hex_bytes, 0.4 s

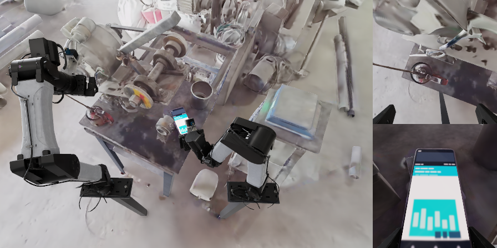R -1 865 461, -36 50 79, 92 8 37, 76. L -382 567 486, 1 86 50, 100 2 -5, 95. Camera 892, -1 86 51, 100 1 0

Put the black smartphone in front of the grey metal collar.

8058037FF8167F8801A0E800800800800800800000
